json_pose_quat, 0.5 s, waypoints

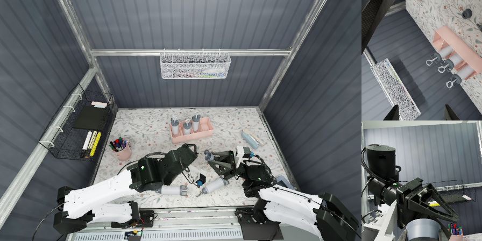R 142 -47 355, 14 87 48, 99 -10 -10, 31. L 188 29 337, 73 -49 -47, -15 56 -82, 47. Camera -127 74 900, 64 -1 -77, -2 -100 0
{"right": {"position": [0.142, -0.047, 0.355], "rotation": [0.594, -0.405, -0.309, -0.622], "gripper": 0.031}, "left": {"position": [0.188, 0.029, 0.337], "rotation": [0.326, -0.251, 0.821, -0.397], "gripper": 0.047}}

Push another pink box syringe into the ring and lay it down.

{"right": {"position": [0.144, -0.044, 0.352], "rotation": [0.585, -0.413, -0.311, -0.625], "gripper": 0.020}, "left": {"position": [0.243, 0.056, 0.302], "rotation": [0.306, -0.361, 0.730, -0.492], "gripper": 0.060}}
